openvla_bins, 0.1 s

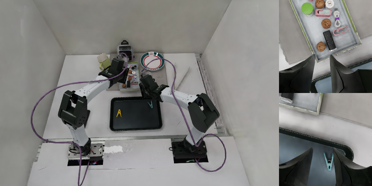R 46 -2 1007, -21 -19 96, 95 -27 16, 40. L -108 -101 1008, 23 -25 94, 95 28 -15, 27. Camera 969, 1 -50 -87

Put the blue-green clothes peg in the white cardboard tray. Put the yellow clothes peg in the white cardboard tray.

134 137 127 125 128 127 115 126 139 123 126 126 125 76
